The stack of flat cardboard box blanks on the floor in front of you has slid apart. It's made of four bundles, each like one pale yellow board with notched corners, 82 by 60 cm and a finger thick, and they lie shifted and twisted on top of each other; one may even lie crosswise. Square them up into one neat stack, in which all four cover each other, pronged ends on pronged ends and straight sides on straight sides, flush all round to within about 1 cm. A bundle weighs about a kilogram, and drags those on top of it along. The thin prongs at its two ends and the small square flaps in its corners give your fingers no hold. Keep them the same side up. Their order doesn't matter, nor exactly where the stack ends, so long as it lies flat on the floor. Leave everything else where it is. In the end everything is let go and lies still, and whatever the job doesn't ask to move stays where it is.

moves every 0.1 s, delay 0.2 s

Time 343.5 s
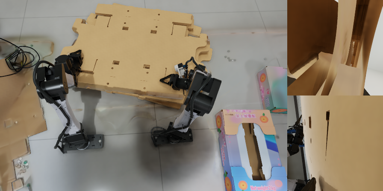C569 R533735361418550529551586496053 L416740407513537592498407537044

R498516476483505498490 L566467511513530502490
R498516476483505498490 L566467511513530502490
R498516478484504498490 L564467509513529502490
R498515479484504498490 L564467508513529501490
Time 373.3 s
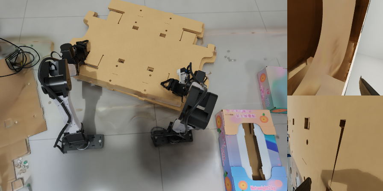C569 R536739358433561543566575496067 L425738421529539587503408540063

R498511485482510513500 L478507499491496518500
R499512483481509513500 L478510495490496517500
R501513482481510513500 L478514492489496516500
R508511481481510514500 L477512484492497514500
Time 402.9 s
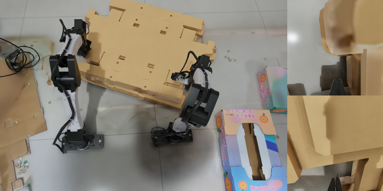C569 R572738358504598517531482593003 L419742412485595526536481591003

R512427509507499497524 L501418501507501499524
R510447508507499497511 L500442501506501499511
R507466508508498497500 L500469502505501499500
R503482504505498498500 L500497496
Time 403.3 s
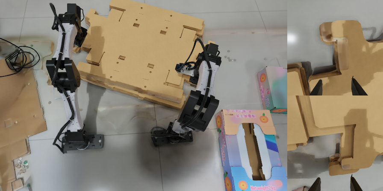C569 R574718360506598519531480593039 L419716413484594531536476590040

R502485502504498499500 L501502494497501498500
R501485502504499499500 L501502494497501498500
R502485503504499499500 L501501496
R501486503504499499500 L500501498
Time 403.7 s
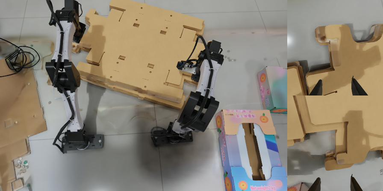C569 R575715361506598521531478593039 L419712414484593534536474589040

R500490502503499499500
R499495501 L499502499
hold
hold
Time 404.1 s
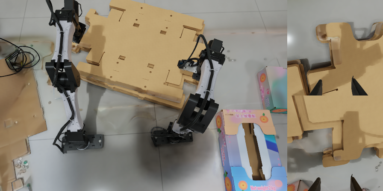C569 R575712362508597524530475592039 L419712413486593533537474589040

hold
hold
hold
hold
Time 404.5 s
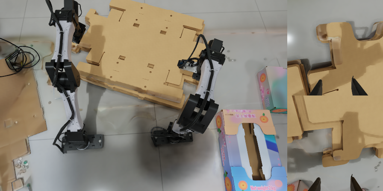C569 R575712362508597524529475592039 L419712413486594532537474589040

hold
hold
hold
hold
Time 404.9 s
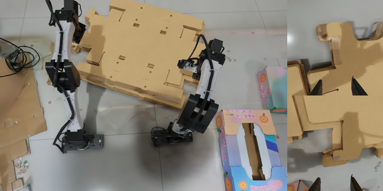C569 R575712362508597524529474592039 L419712413486594532537474589040

hold
hold
hold
hold
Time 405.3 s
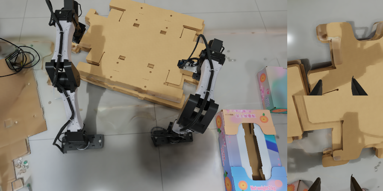C569 R575712362508597524529474592039 L419712413486594532537474589040

hold
hold
hold
hold
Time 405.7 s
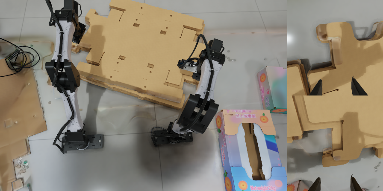C569 R575712362508597524529474592039 L419712413486594532537474589040

done
